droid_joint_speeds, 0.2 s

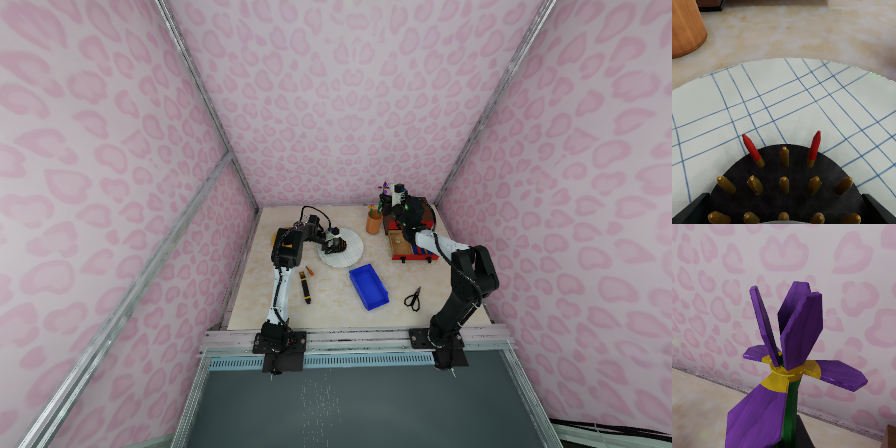R joints 15 100 67 32 -12 3, 521 -136 294, 90 44 -2, 44 -90 -7, 8. L joints -12 141 99 -34 62 75, 444 59 21, -7 -88 -47, -100 8 0, 76. Camera -134 87 887, 64 -1 -77, -2 -100 -1

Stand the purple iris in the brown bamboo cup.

[0.03, 0.14, 0.13, 0.07, 0.09, -0.08, 0.93, -0.01, 0.00, -0.01, 0.02, 0.00, -0.01, 0.31]
